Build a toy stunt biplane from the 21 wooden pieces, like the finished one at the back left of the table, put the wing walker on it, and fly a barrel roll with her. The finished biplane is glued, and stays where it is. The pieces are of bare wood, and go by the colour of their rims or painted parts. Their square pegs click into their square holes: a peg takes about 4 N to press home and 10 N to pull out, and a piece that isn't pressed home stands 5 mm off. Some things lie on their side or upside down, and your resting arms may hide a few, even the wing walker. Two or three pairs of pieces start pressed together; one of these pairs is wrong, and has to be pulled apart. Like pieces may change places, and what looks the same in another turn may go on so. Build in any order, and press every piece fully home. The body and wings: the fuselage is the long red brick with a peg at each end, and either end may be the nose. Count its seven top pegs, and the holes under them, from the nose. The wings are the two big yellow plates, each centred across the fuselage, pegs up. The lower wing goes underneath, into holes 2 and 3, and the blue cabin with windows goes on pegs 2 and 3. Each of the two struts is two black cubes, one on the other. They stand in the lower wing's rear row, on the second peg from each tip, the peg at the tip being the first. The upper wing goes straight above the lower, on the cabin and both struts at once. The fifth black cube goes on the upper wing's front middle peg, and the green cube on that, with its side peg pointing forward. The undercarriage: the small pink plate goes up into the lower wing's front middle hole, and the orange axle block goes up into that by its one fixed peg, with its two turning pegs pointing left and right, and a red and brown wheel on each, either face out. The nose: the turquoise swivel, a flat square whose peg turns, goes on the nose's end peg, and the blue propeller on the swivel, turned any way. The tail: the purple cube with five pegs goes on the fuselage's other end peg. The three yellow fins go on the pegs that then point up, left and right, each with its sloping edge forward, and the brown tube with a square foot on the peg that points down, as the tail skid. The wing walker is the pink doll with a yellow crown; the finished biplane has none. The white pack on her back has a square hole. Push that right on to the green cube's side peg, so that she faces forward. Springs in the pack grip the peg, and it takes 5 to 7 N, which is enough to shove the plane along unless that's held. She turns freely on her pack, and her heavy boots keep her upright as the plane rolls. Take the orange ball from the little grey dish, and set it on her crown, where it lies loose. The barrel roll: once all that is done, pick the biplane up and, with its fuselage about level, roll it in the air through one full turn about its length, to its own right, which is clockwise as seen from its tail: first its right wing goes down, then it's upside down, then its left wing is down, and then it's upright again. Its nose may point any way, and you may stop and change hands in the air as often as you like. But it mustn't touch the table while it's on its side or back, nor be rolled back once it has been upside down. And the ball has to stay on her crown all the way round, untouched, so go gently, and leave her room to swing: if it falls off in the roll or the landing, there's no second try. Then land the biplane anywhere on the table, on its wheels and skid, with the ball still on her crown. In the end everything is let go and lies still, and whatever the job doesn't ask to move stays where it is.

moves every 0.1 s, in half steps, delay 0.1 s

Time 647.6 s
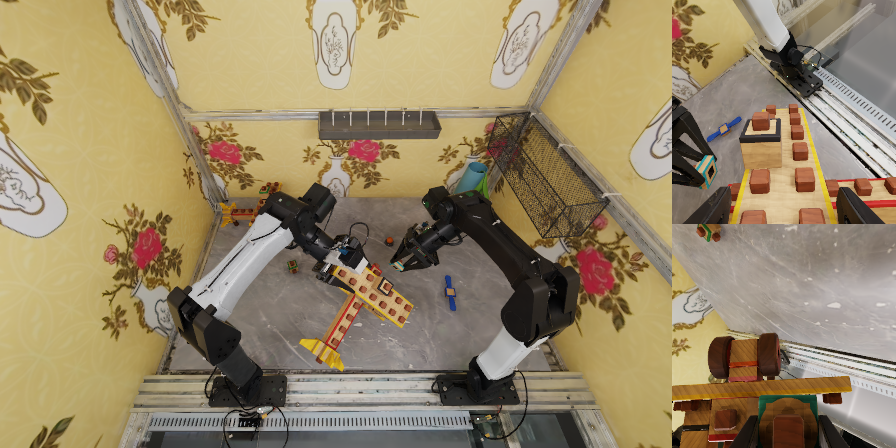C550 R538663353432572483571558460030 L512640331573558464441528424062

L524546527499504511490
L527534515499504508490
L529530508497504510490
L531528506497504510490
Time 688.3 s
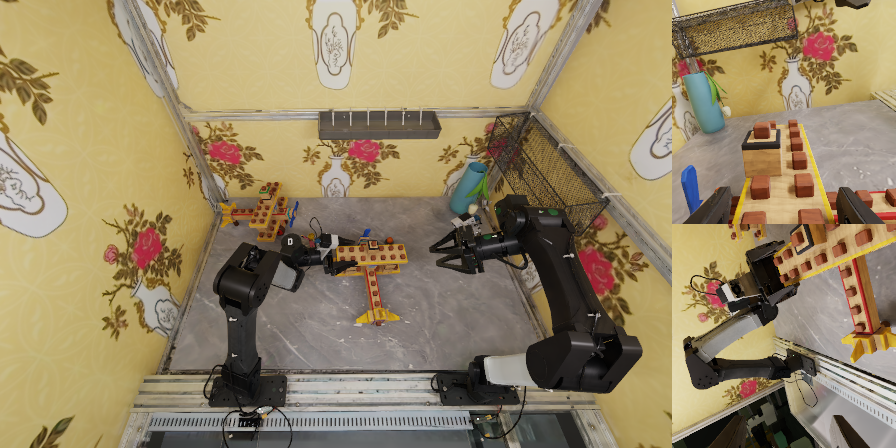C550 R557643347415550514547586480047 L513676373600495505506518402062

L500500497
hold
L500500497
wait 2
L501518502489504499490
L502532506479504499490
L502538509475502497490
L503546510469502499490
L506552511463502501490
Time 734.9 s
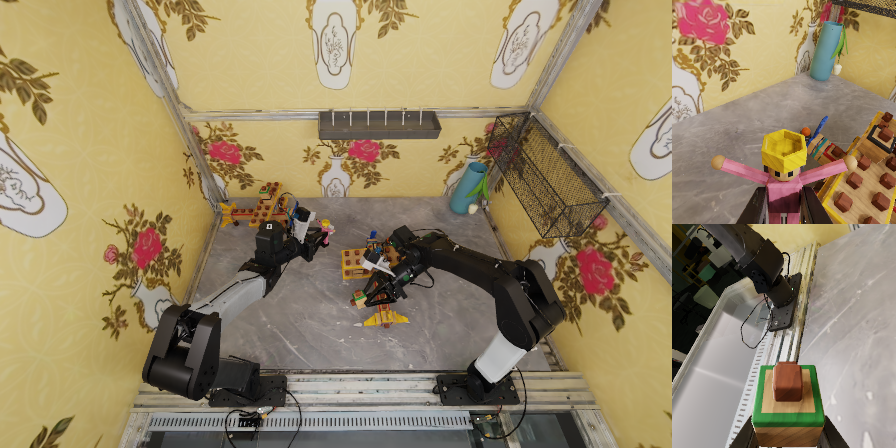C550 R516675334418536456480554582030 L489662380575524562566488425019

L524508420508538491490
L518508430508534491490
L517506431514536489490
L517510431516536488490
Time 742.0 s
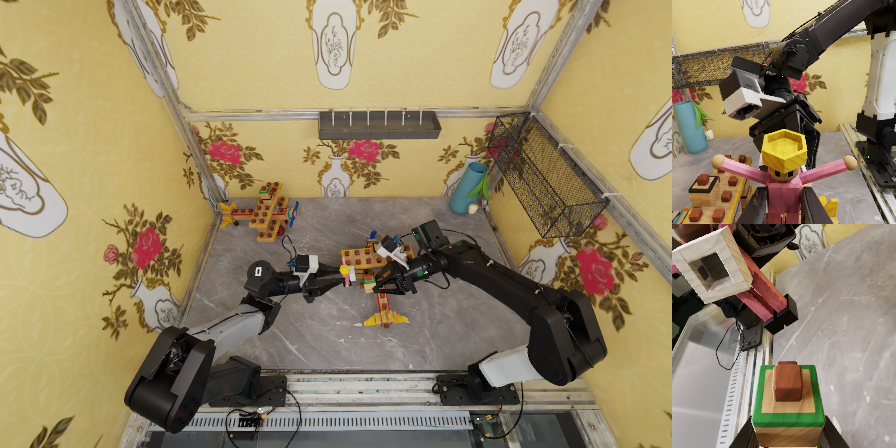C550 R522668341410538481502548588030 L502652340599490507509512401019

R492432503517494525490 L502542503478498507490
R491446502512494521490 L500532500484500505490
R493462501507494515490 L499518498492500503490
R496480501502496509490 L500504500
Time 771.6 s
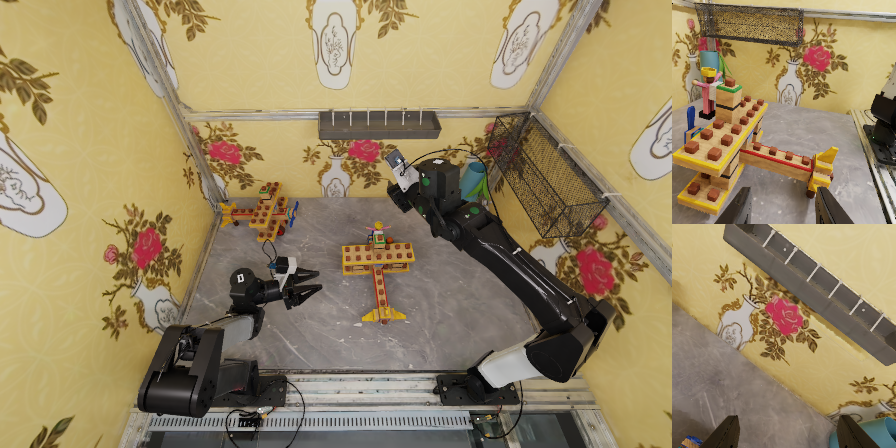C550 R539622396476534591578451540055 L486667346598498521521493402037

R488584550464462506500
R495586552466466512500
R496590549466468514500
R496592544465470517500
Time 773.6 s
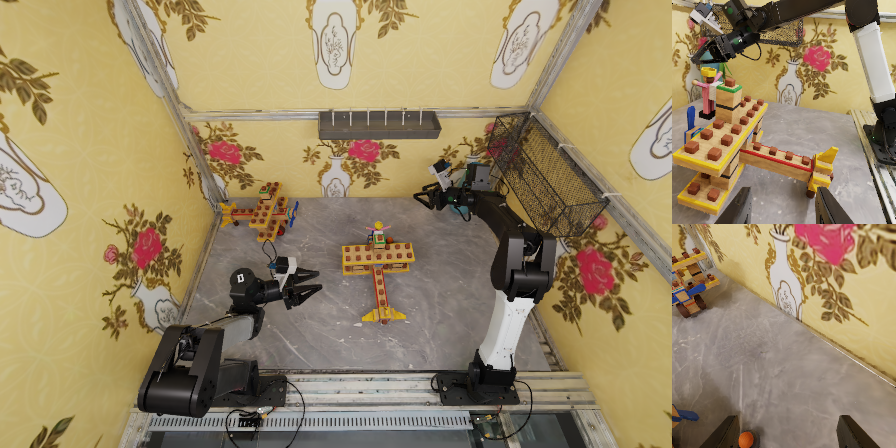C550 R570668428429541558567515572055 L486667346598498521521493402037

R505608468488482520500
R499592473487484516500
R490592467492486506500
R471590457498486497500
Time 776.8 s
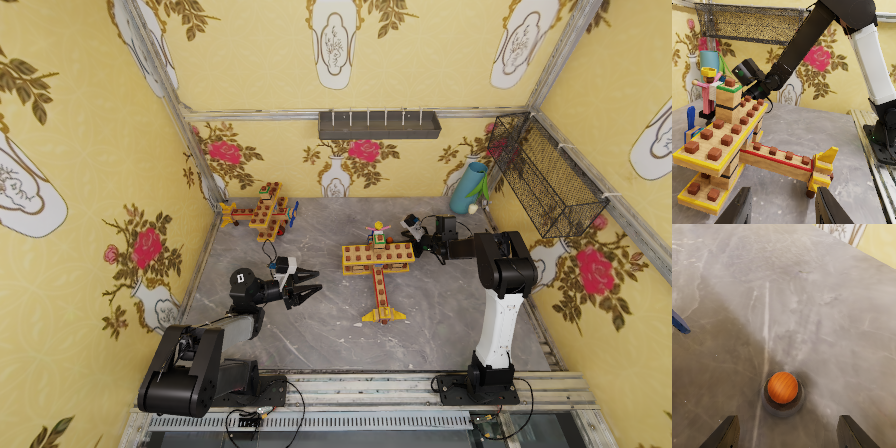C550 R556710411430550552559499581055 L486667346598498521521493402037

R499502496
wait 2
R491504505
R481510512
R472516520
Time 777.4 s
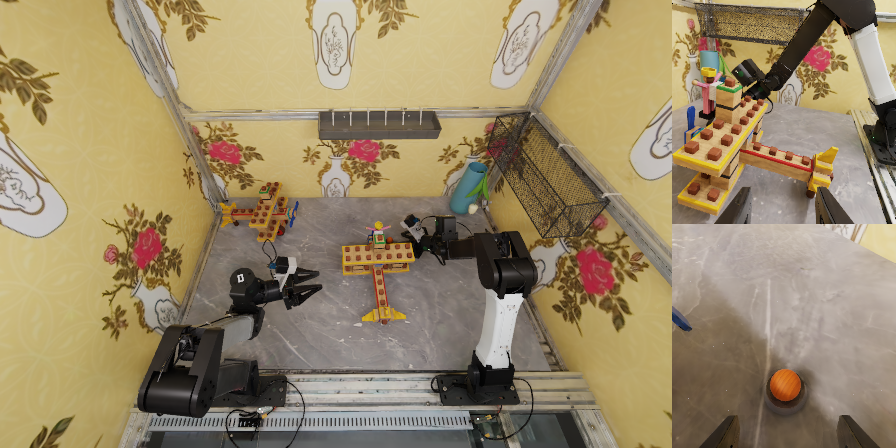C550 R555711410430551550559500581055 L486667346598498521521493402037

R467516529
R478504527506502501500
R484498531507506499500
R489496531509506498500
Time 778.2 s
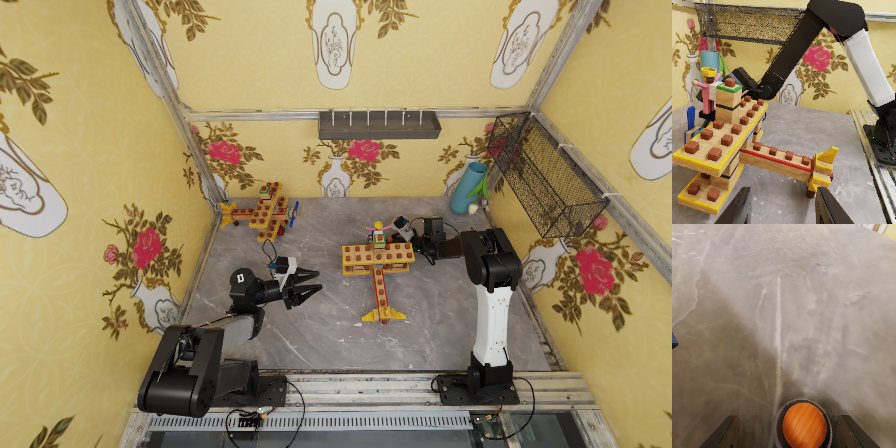C550 R548716413428551548557502582055 L486667346598498521521493402037

R495494527507506499500
R503494520507506499500
R510492515506506498500
R510492515506506498487
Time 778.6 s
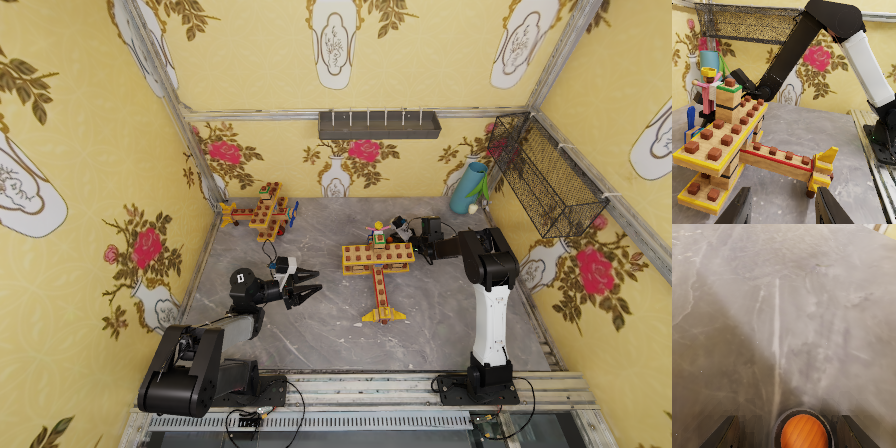C550 R547717414428551548557502582055 L486667346598498521521493402037

R510492515506506498487
R510492515506506498460
R510492515506506498460
R508492514506506498474
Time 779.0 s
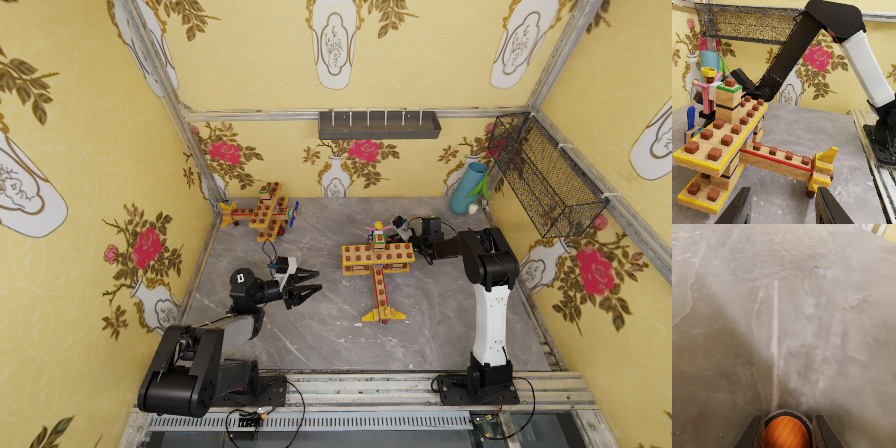C550 R547717414429550549557502582024 L486667346598498521521493402037

R507492512506504498479
R506492511504504499479
R503494508504502499479
R502494506
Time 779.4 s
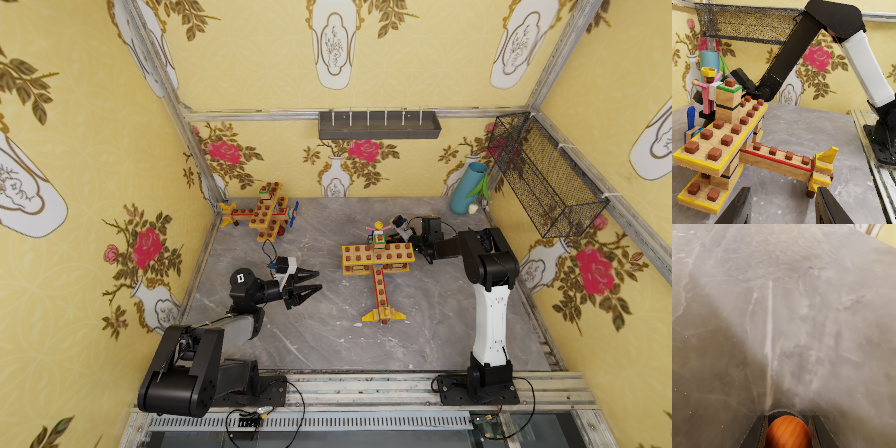C550 R547717415430550550558500581022 L486667346598498521521493402037

R500496503
R500496500
hold
hold
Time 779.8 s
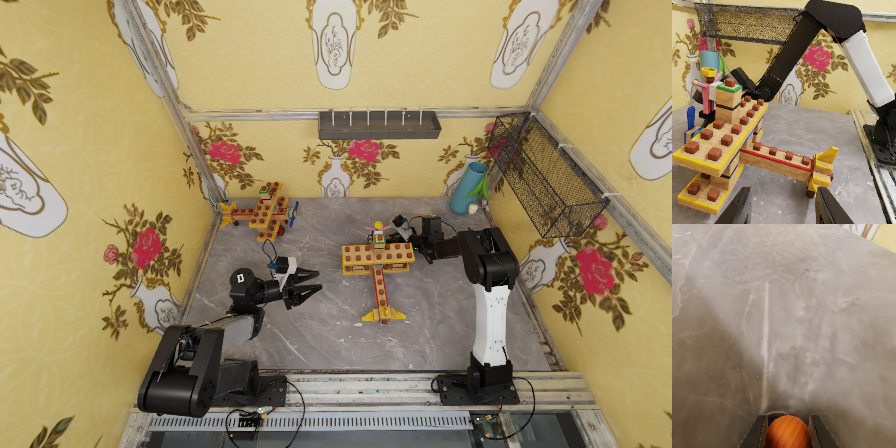C550 R548716416430550551559499581022 L486667346598498521521493402037

hold
R498478501
R500458503
R499426508
R497394515
R496358521
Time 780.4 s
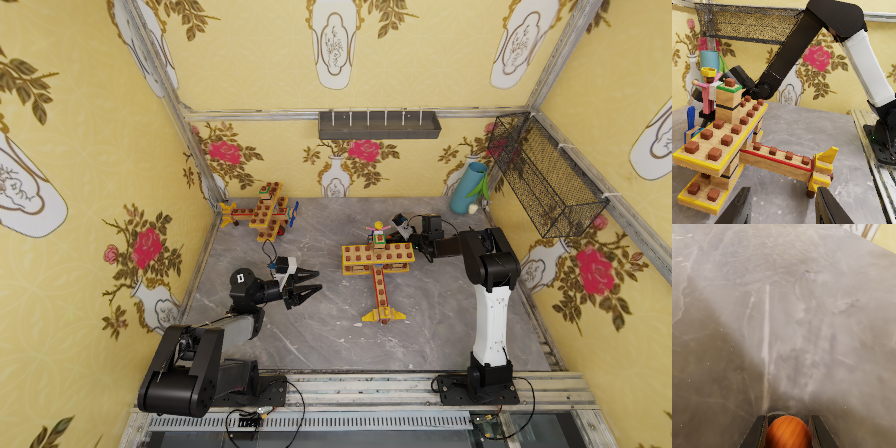C550 R547711417430550551559500581022 L486667346598498521521493402037

R498344520
R498346507
R497356492493500501490
R493364478489500499490
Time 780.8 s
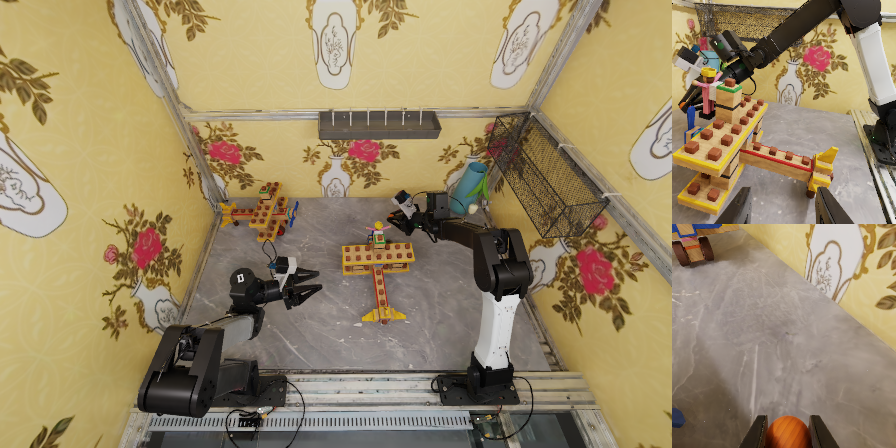C550 R547685423430546554559494581022 L486667346598498521521493402037

R489366470489502499490
R483366465490504497490
R475364459492506496490
R466366453495508497490
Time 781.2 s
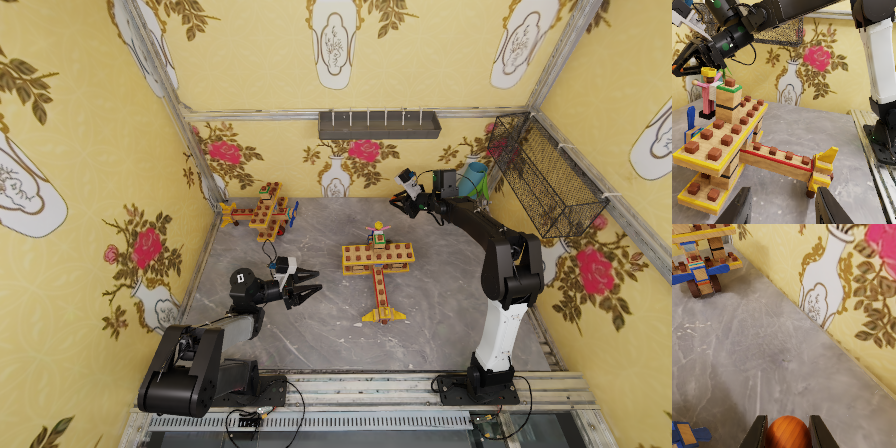C550 R546666422431546555560494580022 L486667346598498521521493402037

R466366450496510495490
R467370445498512497490
R468370444500516497490
R469372438502518499490
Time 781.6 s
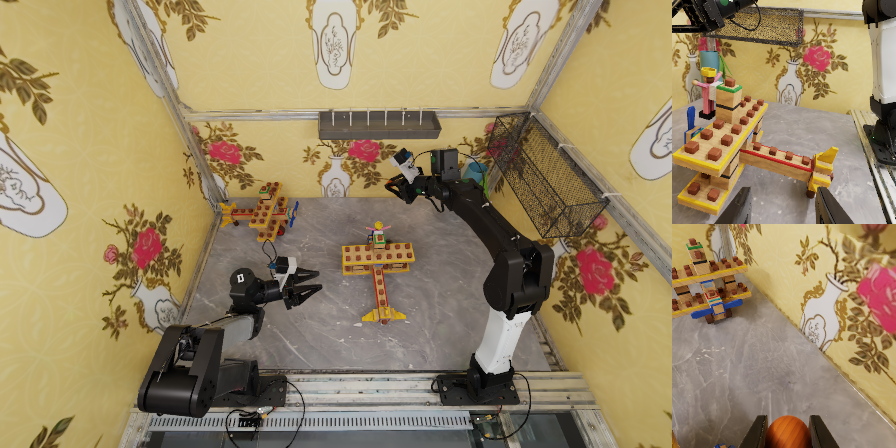C550 R538642416433545559562490578022 L486667346598498521521493402037

R470370437503520500490
R474372431504522502490
R479376428505524503490
R483394414497528502490
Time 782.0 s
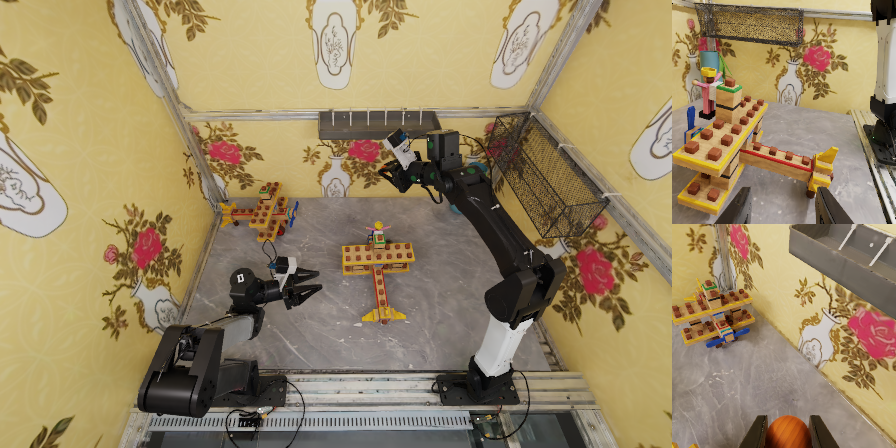C550 R531624409436541565567487573022 L486667346598498521521493402037

R484408403490530500490
R495474420475528491490
R507538441462526481490
R519568470462522481490
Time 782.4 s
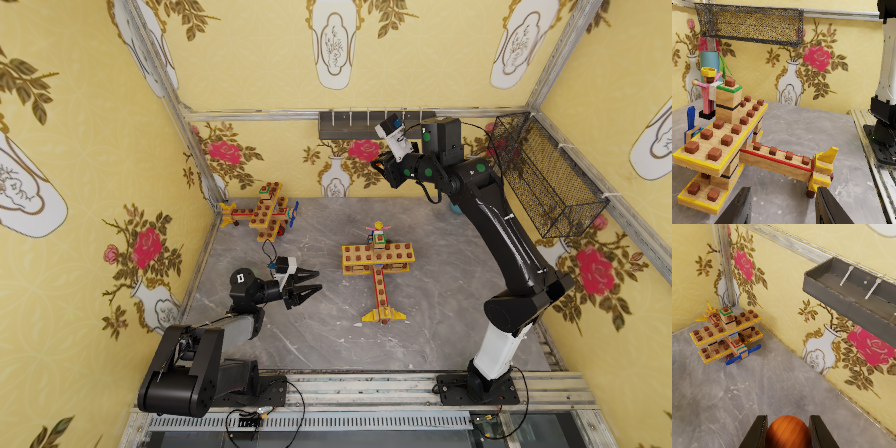C550 R523609394442543570573489567022 L486667346598498521521493402037

R520596487460518475490
R518612496460512475490
R509606495463508476490
R509604488461504477490
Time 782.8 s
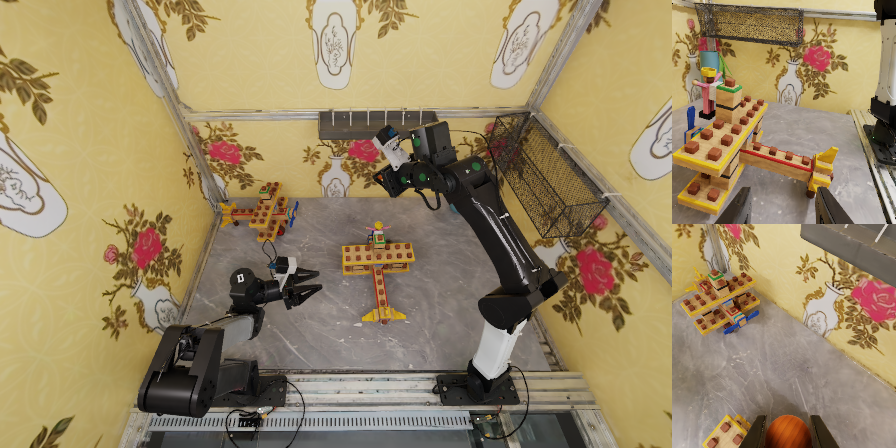C550 R526622394452560564577493564022 L486667346598498521521493402037

R508604484461502477490
R509590483465502479490
R509586480468502479490
R511578479470502481490
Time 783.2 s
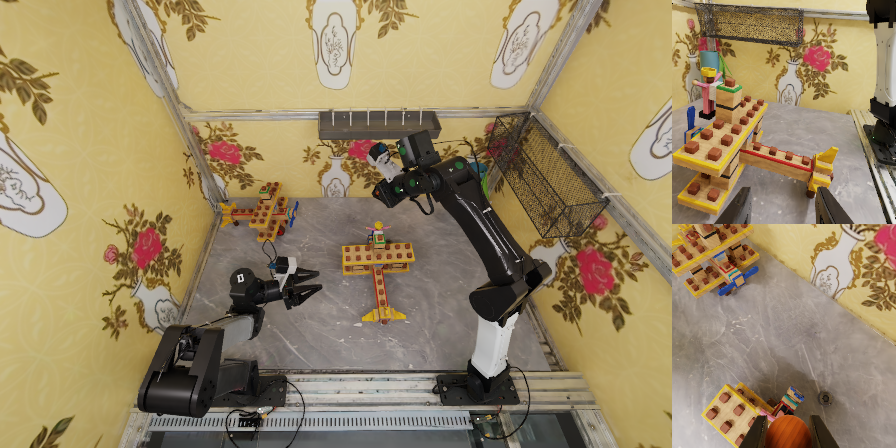C550 R527635393459574554577496564022 L486667346598498521521493402037

R510572477474502483490
R509566480475502484490
R508560481478500485490
R506556482478500485490
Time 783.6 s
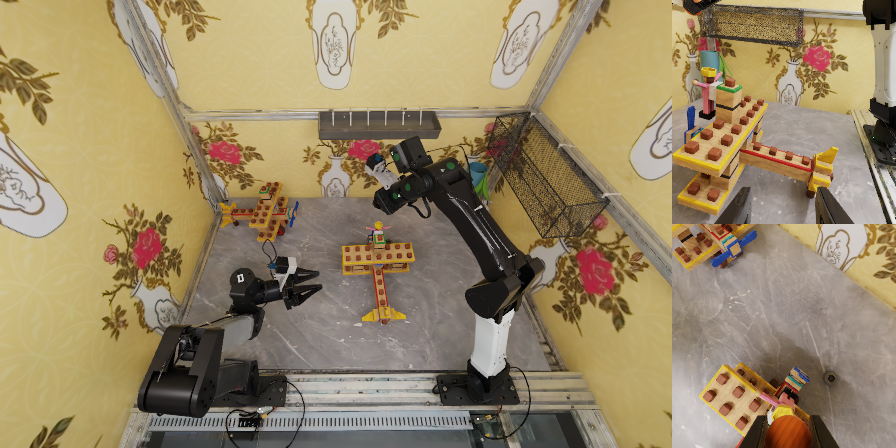C550 R528642391463580547577498564022 L486667346598498521521493402037

R506552485479500486490
R504542486482500486490
R504534486483500488490
R506530485484500490490
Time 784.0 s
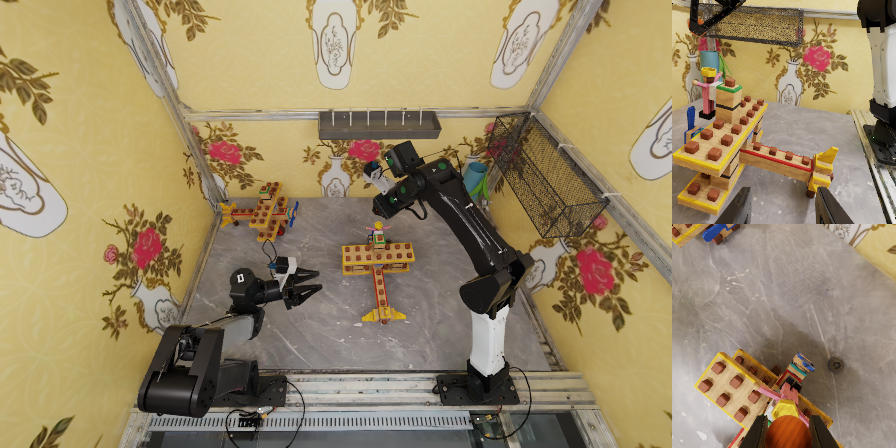C550 R528648391467585540577500564022 L486667346598498521521493402037

R506532485483500488490
R508530484486500488490
R504524486487500490490
R506520485490500490490
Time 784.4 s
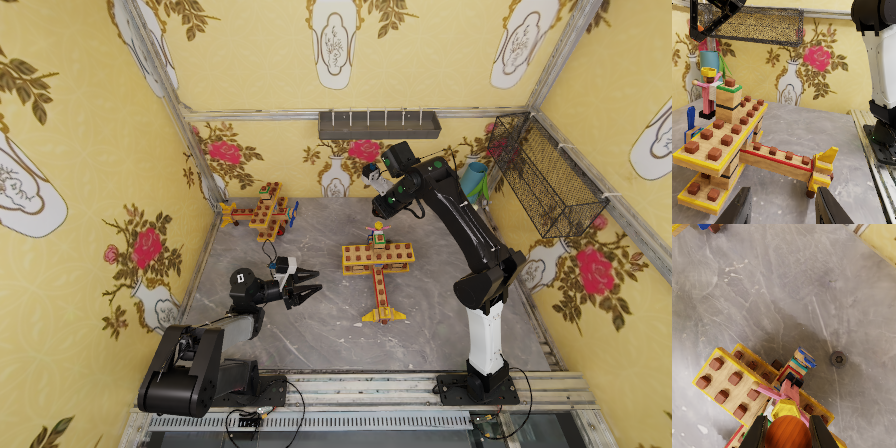C550 R528650391469587537577500564022 L486667346598498521521493402037

R504516486492500493490
R504516486492500493490
R504516486492500493490
R504514489493500495490
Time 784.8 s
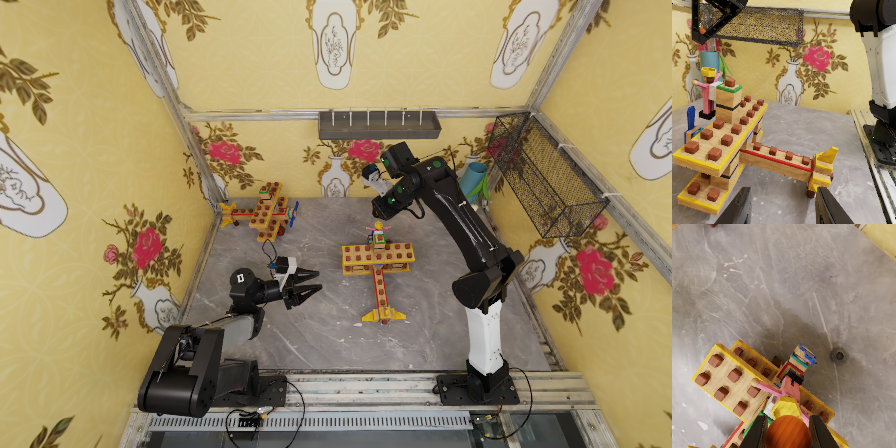C550 R529650390470588536577500564022 L486667346598498521521493402037

R502510493495500497490
R502508496
R502506499
hold
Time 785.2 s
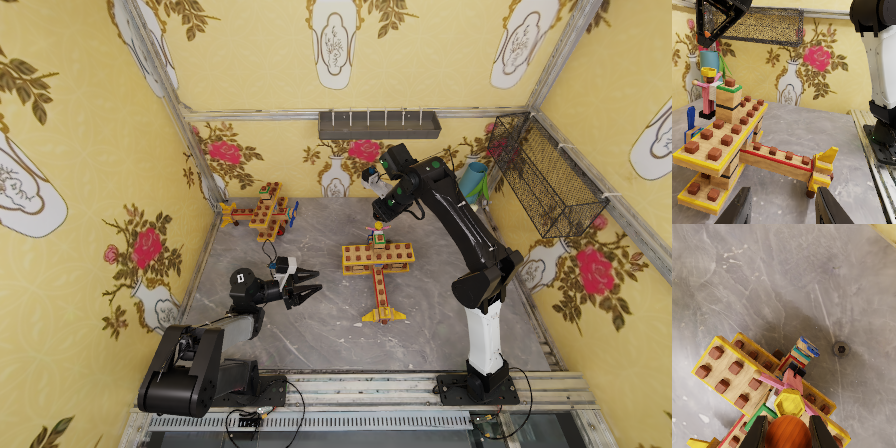C550 R529651388471590534577500564022 L486667346598498521521493402037

hold
hold
hold
hold
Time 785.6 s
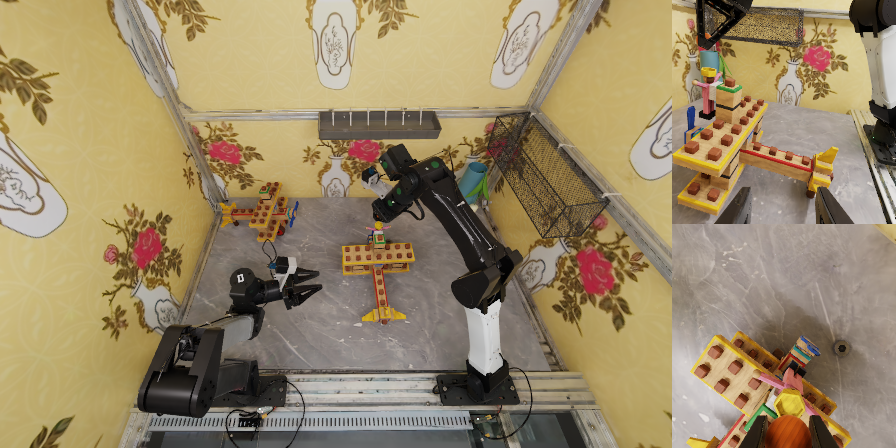C550 R529652388472590533577500564022 L486667346598498521521493402037

hold
R500504500
R500510500
R500514500
R498502501
R498484504509500505490
R500474503513500507490
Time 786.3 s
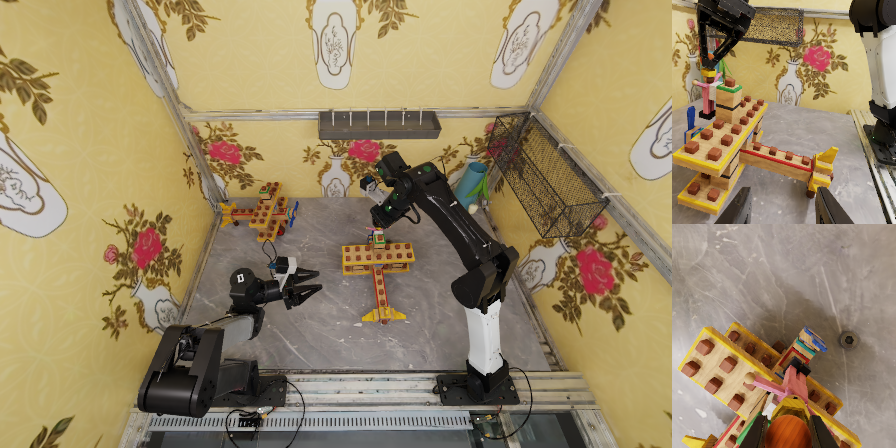C550 R529660388475593528577501564022 L486667346598498521521493402037

R500472500513500507490
R500476497512500509490
R500480500511500507490
R498486501509500505490
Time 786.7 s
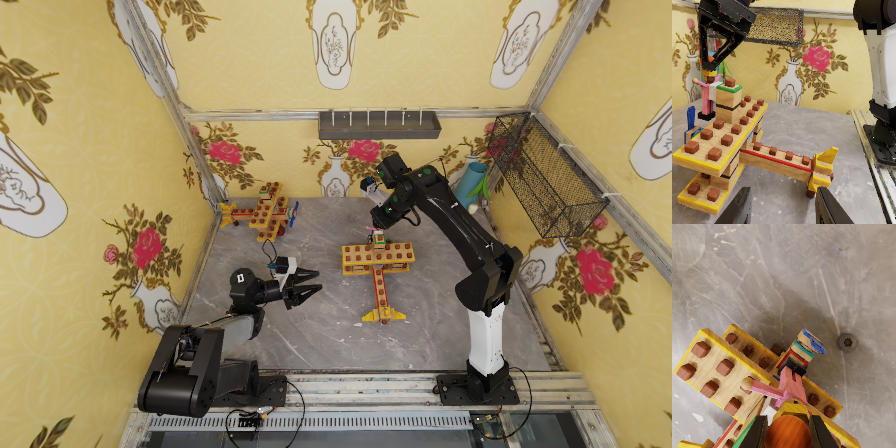C550 R529660388474592530577501564022 L486667346598498521521493402037

R498486501508500507490
R498484501507500505490
R499484498505500503490
R499484498505500503490
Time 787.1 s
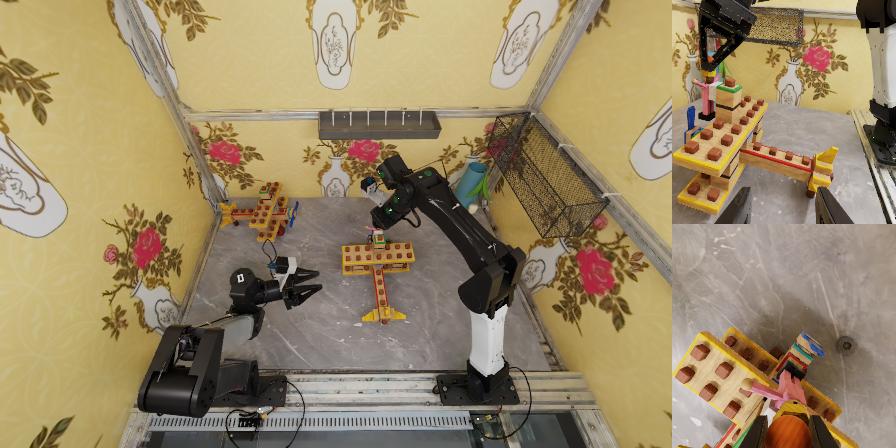C550 R529660389474591532577500564022 L486667346598498521521493402037

R499484498505500503490
R499484498505500503490
R499484498505498503490
R499484498
R499486498
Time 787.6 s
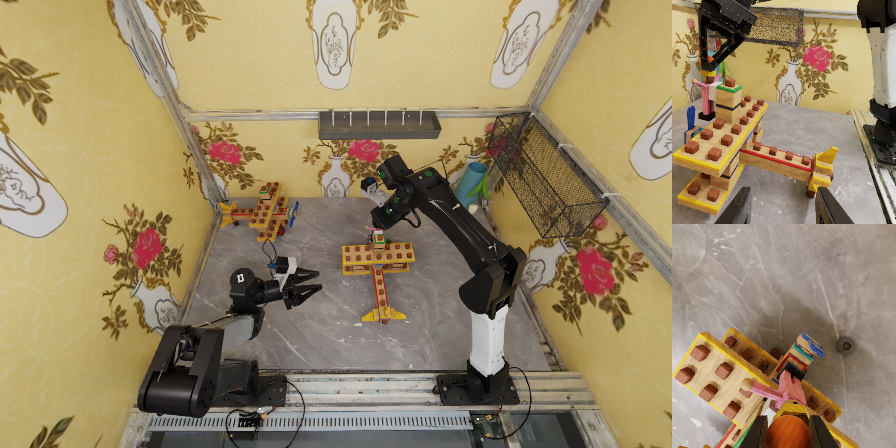C550 R529660389473591532577500564022 L486667346598498521521493402037

R499486498
R500490500
hold
hold
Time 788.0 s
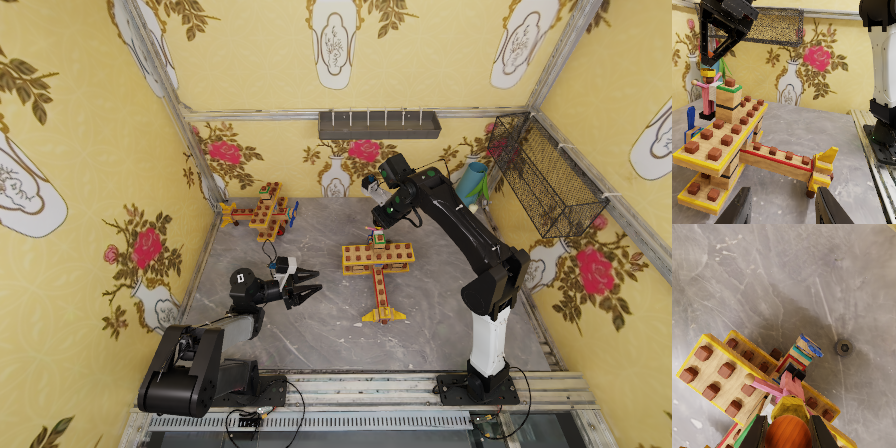C550 R529658388472590534577500564022 L486667346598498521521493402037

hold
R500502500
R498504501
R497506500
R499508498
R499510498
R499506498
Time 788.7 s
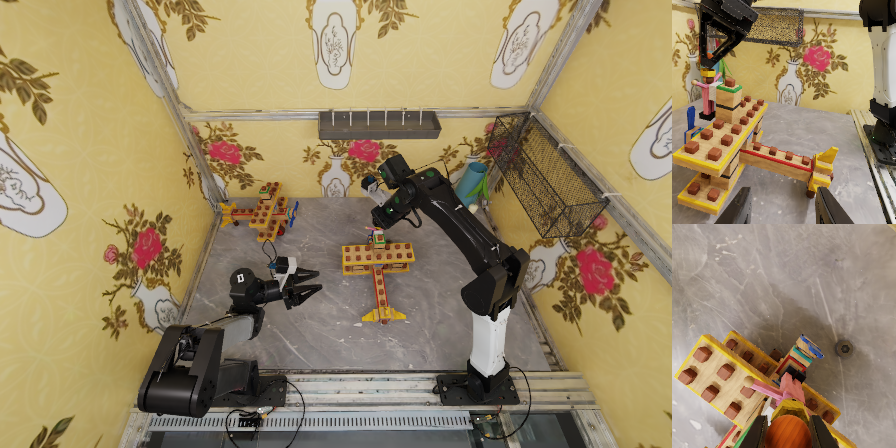C550 R529659389472590534577500564022 L486667346598498521521493402037

R499504498
hold
hold
hold
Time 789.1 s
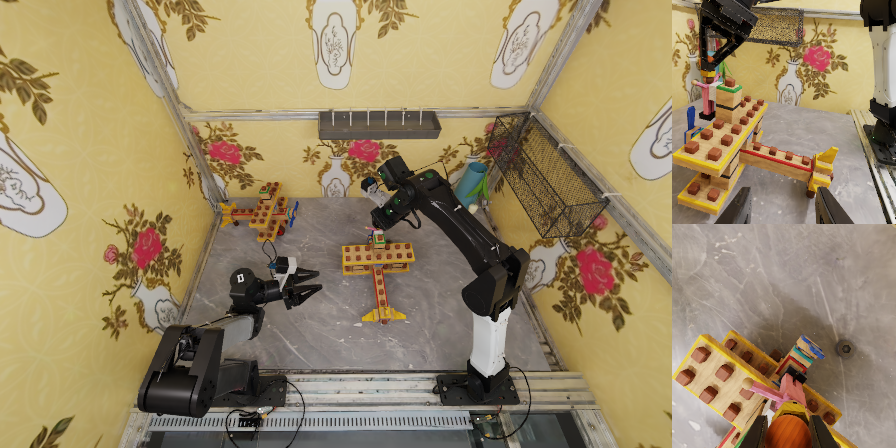C550 R529660389472590534577500564022 L486667346598498521521493402037

hold
hold
hold
hold
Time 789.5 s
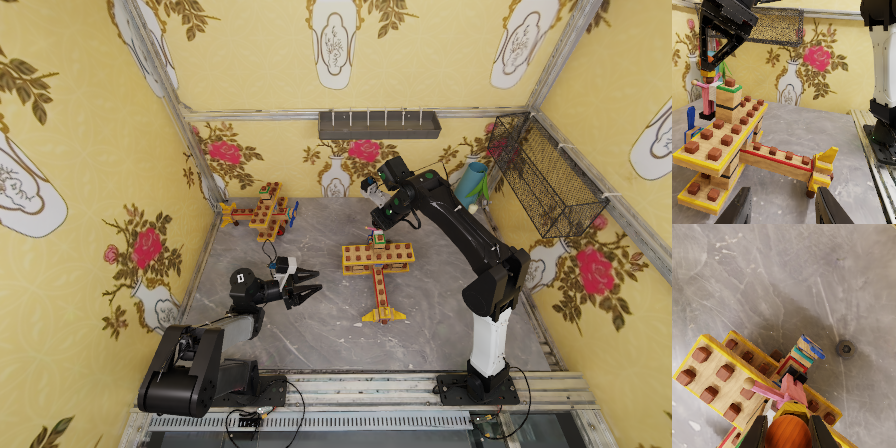C550 R529660388472590534577500564022 L486667346598498521521493402037

hold
R501502502498502501521
R504502502498502501521
R504502502498502501518
R502500503
hold
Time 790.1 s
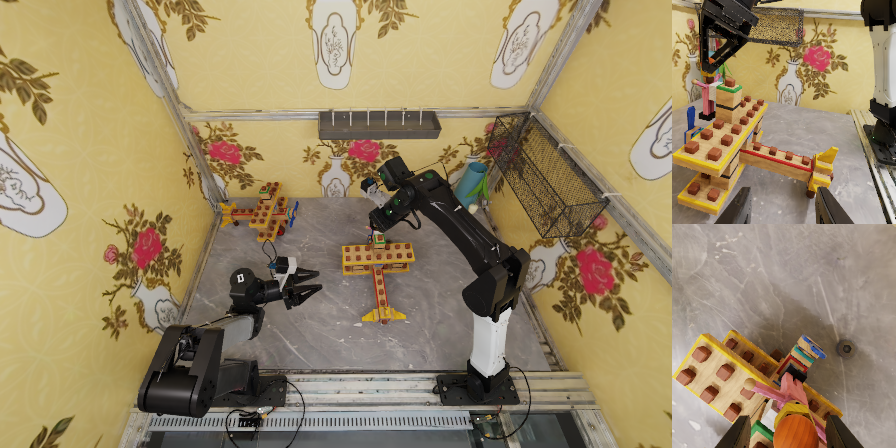C550 R529660388472590534577500564042 L486667346598498521521493402037

hold
R503494500
R502486499
R502478496501500502500
R505472493
R509472488
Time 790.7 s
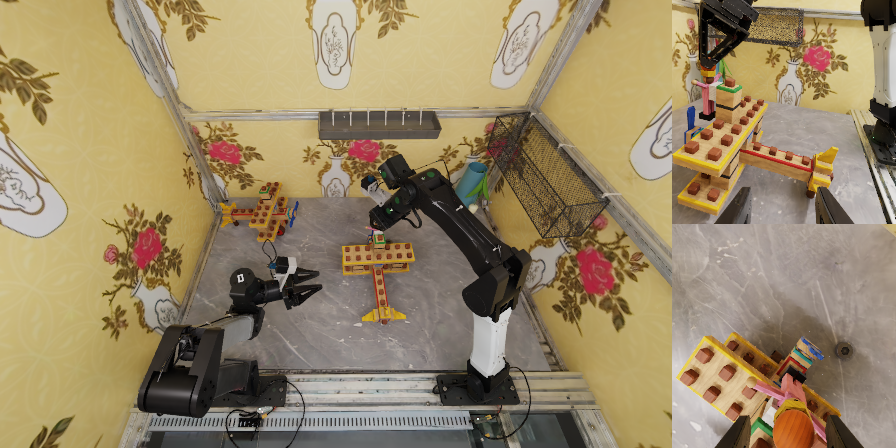C550 R529657389471589535577499564042 L486667346598498521521493402037

R513466484
R513470484
R513480484493500498500
R512498486492500496500
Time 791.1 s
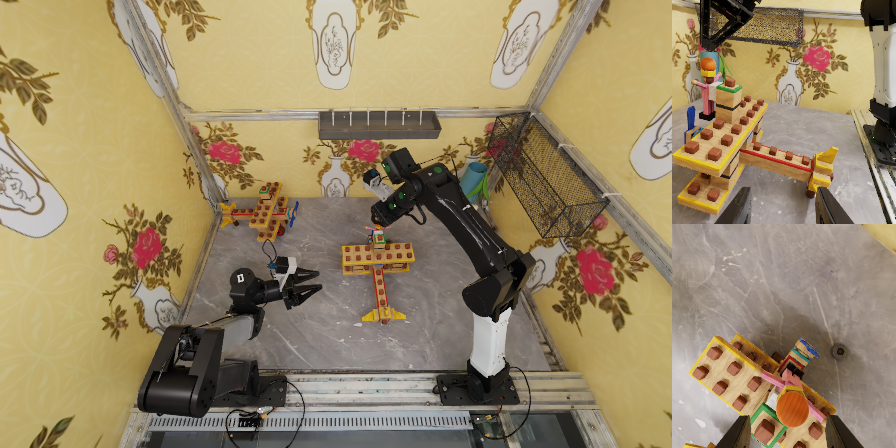C550 R530651387470588537577499564042 L486667346598498521521493402037

R508504491492500496500
R506516495491500495500
R506516498492500496500
R504516502493500498500
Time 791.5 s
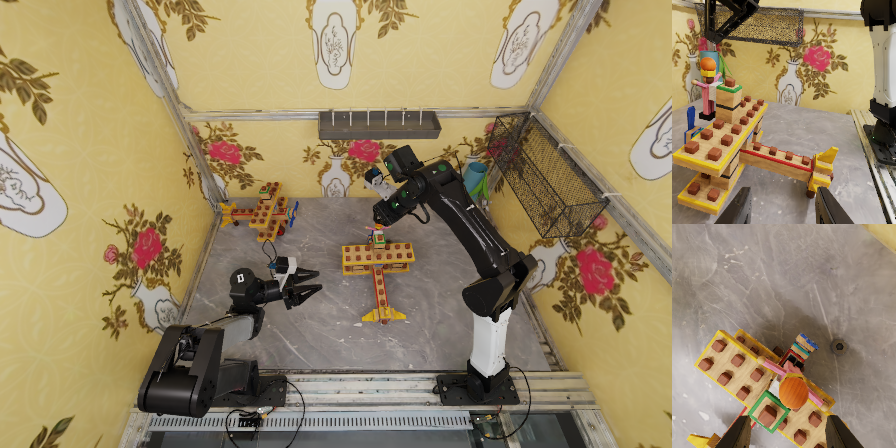C550 R531649386471588537577499564042 L486667346598498521521493402037

R502520503492500496500
R502520503493500498500
R500516503
R500510500
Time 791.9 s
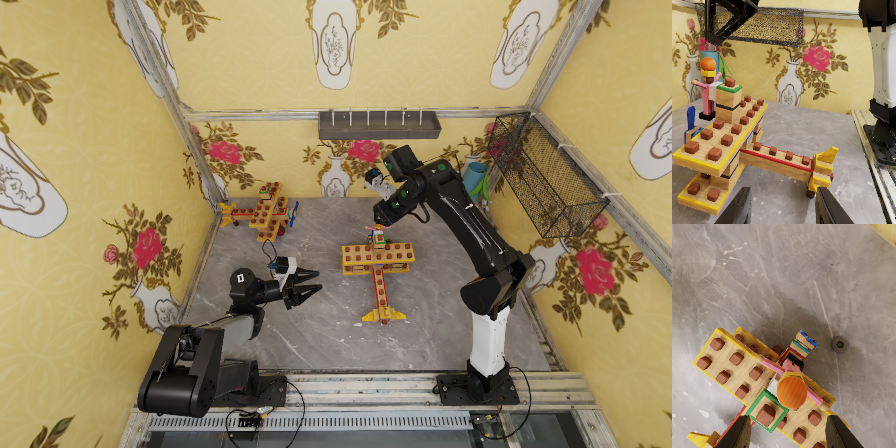C550 R531651386471589535577500564042 L486667346598498521521493402037

R500506500
R500506500
R500506500
hold
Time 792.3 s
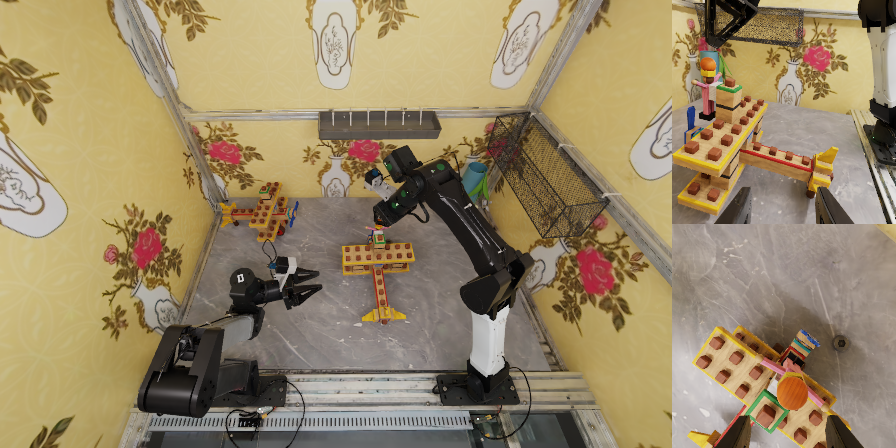C550 R531651386471590534577500564042 L486667346598498521521493402037

hold
hold
hold
hold
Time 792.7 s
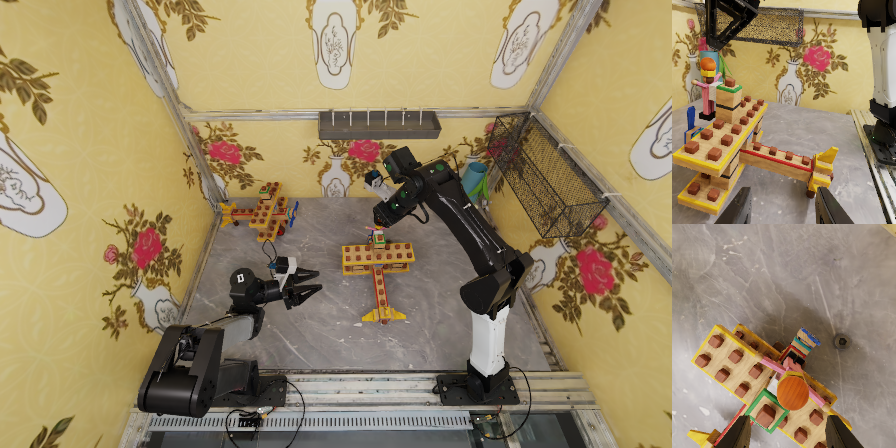C550 R531652386472590533577501564042 L486667346598498521521493402037

R498496501
R498496501
R498494501
R490496485503508498510 L488498530494488499500
R482498471502516496510 L477496559488476501500
R485496468501518494506 L477496561487474503500
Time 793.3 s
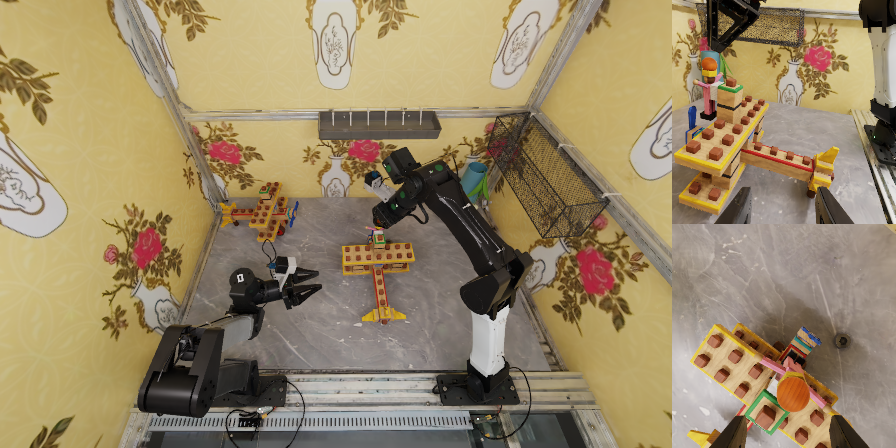C550 R530655385474591531578501562051 L485667348597498524524492403037

R481480459509524495500 L470500572481468505500
R487472457515530496500 L463508575477464506500
R497470467513526497500 L469508560481470505500
R495470468517530499500 L464512561479468506500
